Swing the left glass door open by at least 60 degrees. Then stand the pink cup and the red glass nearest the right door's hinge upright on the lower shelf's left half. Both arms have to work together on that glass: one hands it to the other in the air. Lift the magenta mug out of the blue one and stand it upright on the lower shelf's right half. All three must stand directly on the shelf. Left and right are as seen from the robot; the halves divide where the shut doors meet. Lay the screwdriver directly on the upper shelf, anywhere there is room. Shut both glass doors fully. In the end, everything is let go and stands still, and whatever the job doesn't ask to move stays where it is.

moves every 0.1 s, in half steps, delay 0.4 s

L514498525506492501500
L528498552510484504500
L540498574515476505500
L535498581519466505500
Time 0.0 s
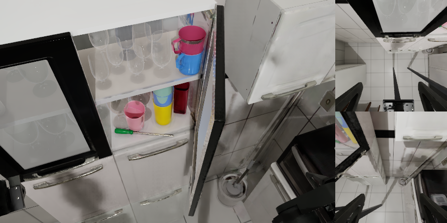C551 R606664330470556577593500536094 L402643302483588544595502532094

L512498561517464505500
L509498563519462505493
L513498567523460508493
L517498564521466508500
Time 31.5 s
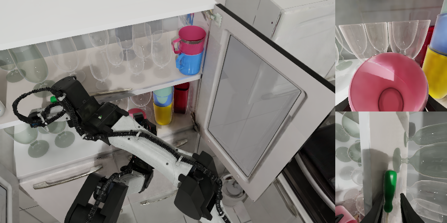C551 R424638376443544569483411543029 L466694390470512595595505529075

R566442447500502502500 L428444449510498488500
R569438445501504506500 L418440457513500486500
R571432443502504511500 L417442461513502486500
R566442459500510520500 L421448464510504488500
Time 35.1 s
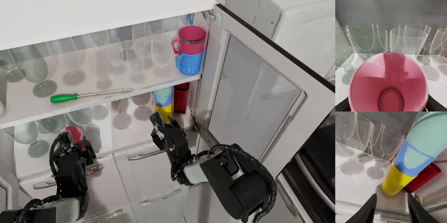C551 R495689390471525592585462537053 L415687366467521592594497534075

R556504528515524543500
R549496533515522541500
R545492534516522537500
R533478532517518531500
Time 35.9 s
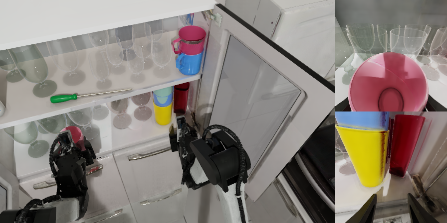C551 R512707397484521596598490519053 L415687366467521592594497534075

R502468533511506508500
R501472529509504508500
R501474529509504508500
R499476528507504507500
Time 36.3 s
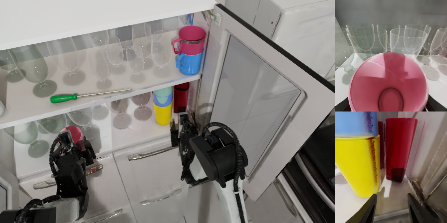C551 R512705402486516598599495515053 L415687366467521592594497534075

R497478526505504507500
R497478520505502507500
R498480514503502505500
R500484510503502505500
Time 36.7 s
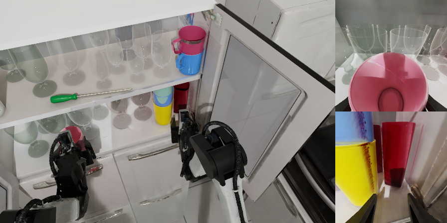C551 R513704405487514598599496514053 L415687366467521592594497534075

R500484510503502505500
R500482510503504505500
R500484510503502505500
R499486506
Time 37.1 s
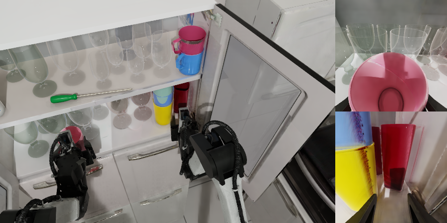C551 R512704406487513598599496514053 L415687366467521592594497534075

R500490502
R500492502
R500490502
R500490502
R500490500
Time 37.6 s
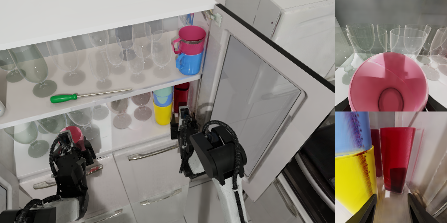C551 R512703408487512598599498513053 L415687366467521592594497534075

R500492500
R500492500
R500492500
R500492500
R500492500
R500492500
R505486509504502501500 L496504511
R509482520506504501500 L492506521498500502500
R511478528508504501500 L491506531
R515480531508504499500 L490502535499502504500
R511494532 L487508530
R504508533 L485514528495502505500
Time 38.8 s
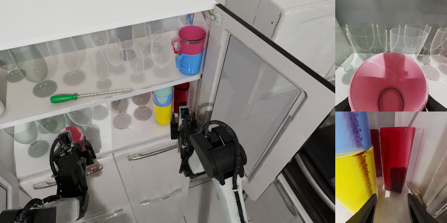C551 R512702408487511598599498513053 L415687367467521592594497534075

R498520532495500495500 L488518522495502505500
R495536528491498494500 L490516521
R494550523489498494508 L494518513
R493558519487498494508 L492518511
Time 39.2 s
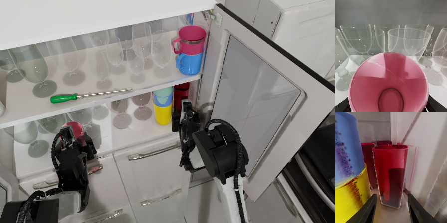C551 R514696414489504599599500511053 L414688372467520592594498534075

R498558512487498494505 L493508507
R502556511487500494500 L493504507
R502554511487500494500 L494500509
R502552511489500494500 L494498509
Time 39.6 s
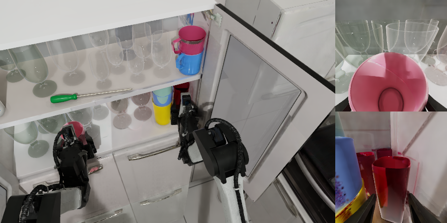C551 R513692418489501599599501511058 L414692374467522592594501533075

R501552508489500494500 L492502509
R501552508489500494500 L493502507
R501552508489500494500 L493502507
R501552504489500494500 L495502505
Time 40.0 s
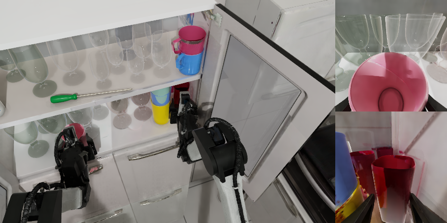C551 R512693420489502599599501511061 L413695374467524592594501533075

R500550502489498494500 L495502503
R500550500489498494500 L495502503
R500550500491498494500 L495502503
R498548500491498494500 L495504503
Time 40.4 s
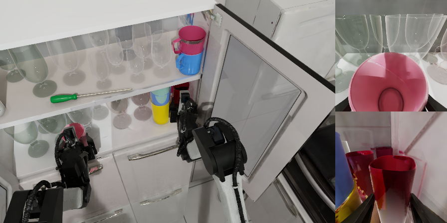C551 R512693421489503599599500511061 L413695375467522592594501533075

R498542500491498494500 L496504501
R498522500 L496504501
R498504500 L498504500
hold
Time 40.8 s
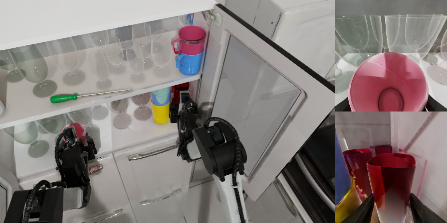C551 R513695421490504599599500510061 L413695375467521592594501533075

hold
hold
R500500500500500498494 L498502500498498500514
R500500500502500500494 L498502500498498500513
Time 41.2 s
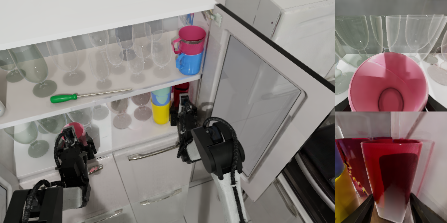C551 R513699421490508599599499510061 L413695376468521592594501533075

R500500500502500500488 L498502500498498500508
R500500500502500500488
R500500500500500500494
R500500500500500500494
R501500494502500500494 L503500492
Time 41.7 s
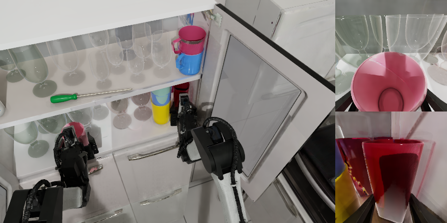C551 R513699421490508599599499511057 L413695376468521592594501533087

R502500488500500500504 L505496485
R503500474 L508490475
R505502462 L512484468
R505502450 L516478456
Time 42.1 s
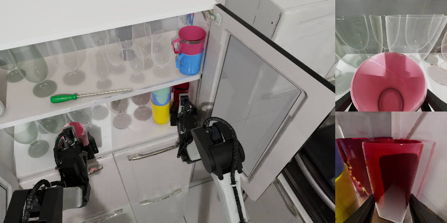C551 R513699421490508599599499511057 L413695376468521592594501533087

R514502444 L514460454
R513502448496506499500 L517450450506498501500
R515502452494506501500 L519452449506498501500
R510502465494506501500 L524458445
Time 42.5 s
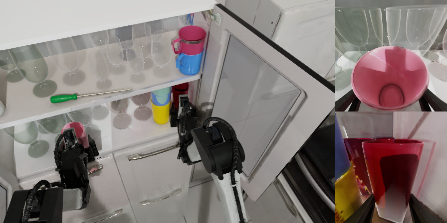C551 R512699419487506599599498513057 L413697374468524592594502533087

R506502475494504501500 L524460445
R503502482494504501500 L520462447
R503502482494504501500 L518464452
R503502482494504501500 L514472458
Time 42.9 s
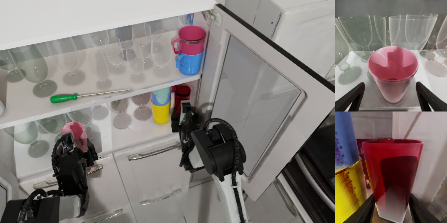C551 R514699414488505599599498513057 L414693368468523592594502533087

R503502482494504501500 L512480468
R502502486494504501514 L508486475
R499502494496502501512 L507488481
R498498498498500500507 L507488481
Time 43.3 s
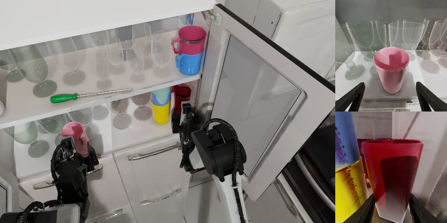C551 R514699413488505599599498512057 L417689362468522592595502532087

R503484505 L507486481
R503478505506502503500 L504486487
R503478505506500503500 L501492492
R502484511506506503500 L499500496
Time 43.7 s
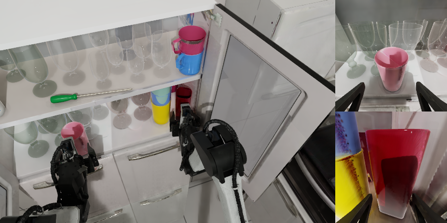C551 R514702410489509599599497511069 L417688360468522592594502533087

R502492514502512502500 L500504498
R500494514502512502500
R500494520502516502500
R500498522500516502500
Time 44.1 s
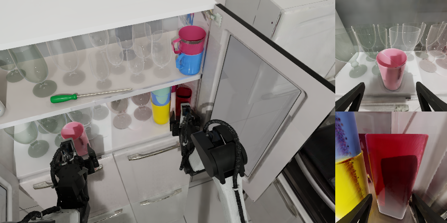C551 R514701410490509599599497511069 L418686358467521592594502534087

R500500520500514502500
R499506518498512502500
R499512516498512502500
R498512514498510502500
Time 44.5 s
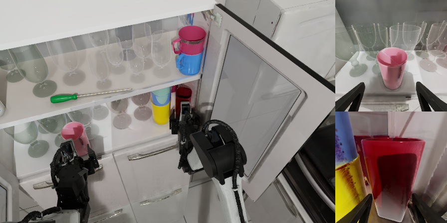C551 R515699412495509600600497505069 L418687358467522592594502534087

R498514512498506500500
R497520508
R495520507
R495520507
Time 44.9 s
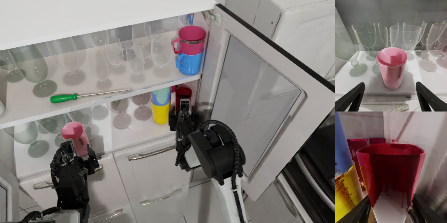C551 R515698413501508600600498499069 L418687358467522592594502534087

R495520507
R495520505
R496524501
R496522499
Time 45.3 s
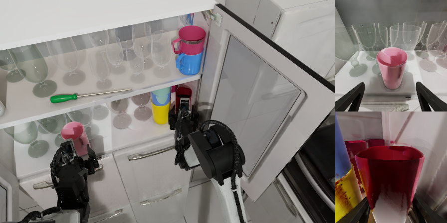C551 R515697414503508600600498497069 L418687358467522592594502534087

R498512500
hold
hold
R498496500
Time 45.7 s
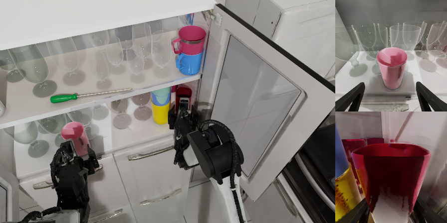C551 R515698415504508600600498496069 L418687358467522592594502534087

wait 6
R498498500502500502494
R498498500502500502494
R500498500502500502488
R500498500500500500488
R500498500500500500488
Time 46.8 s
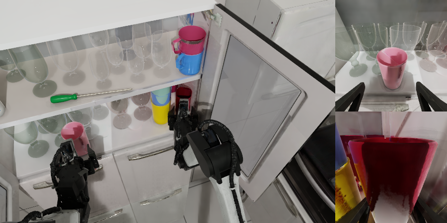C551 R515700415504510599600497496069 L418687358467522592594502534087

R500498500500500500488
R502498500500500500494
R502498500500500500494
R500476500500500500494
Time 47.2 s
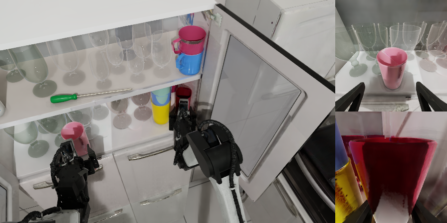C551 R515700415504509599600498497058 L418687358467522592594502534087

R500452500500500500504
R500432500
R500412500
R504408476506500501500 L510492492500512498500
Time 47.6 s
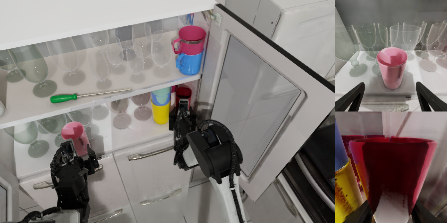C551 R515700415504509599600498497058 L418687358467522592594502534087

R506404454513500504500 L519484483500524498500
R506404432517500507500 L527476472502532498500
R506402422519502507500 L530468467502538498500
R506396420521502508500 L526472466500536500500
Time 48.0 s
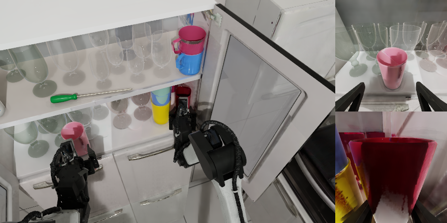C551 R515699414504516599600495497058 L418687358467522592594502534087

R504390419525504510500 L526482468498536502500
R503392427525504510500 L528496470495532503500
R489402437524488512500 L530500467493534503500
R477410443520474512500 L531498461493536503500
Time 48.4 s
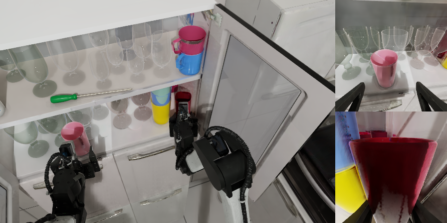C551 R515696403501520598600493500058 L422683355480519596598498520087

R467418447518460511500 L534490455496540501500
R452420447518450511500 L537488454498542502500
R445422446518446511500 L539494452496542501500
R443428443519442509500 L541498450496544501500
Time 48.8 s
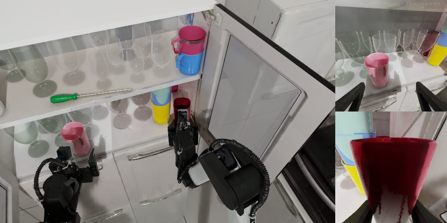C551 R513691392499519598600493503058 L425679353493518598600498507087

R442430439517440507500 L542498448496544501500
R442428437519440507500 L544498447496544501500
R445428433521440508500 L544498445496544501500
R447428432521440508500 L545498443496544501500
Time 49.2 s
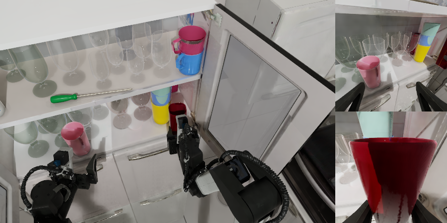C551 R507688383476521595597497525058 L430674347513515598599497487087

R448432428521440506500 L543500441496544499504
R450430424523438506500 L543502439496544499500
R451432422523438506500 L544502437494544499500
R453434419523438506500 L542502434494544499500
